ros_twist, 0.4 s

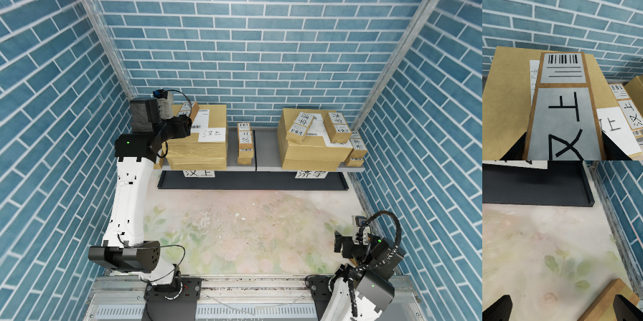R 148 -343 162, 80 -18 -57, -10 -98 16, 91. L 433 263 441, 87 -22 -43, -13 -96 24, 56. Camera -103 70 881, 64 -2 -77, -1 -100 2

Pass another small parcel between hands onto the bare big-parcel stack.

right_twist: {linear: {x: -0.086, y: -0.113, z: -0.049}, angular: {x: 0.29, y: 0.36, z: -1.10}}
right_gripper: {position: 0.092}
left_twist: {linear: {x: 0.011, y: -0.006, z: -0.068}, angular: {x: 0.23, y: 0.01, z: 0.09}}
left_gripper: {position: 0.015}
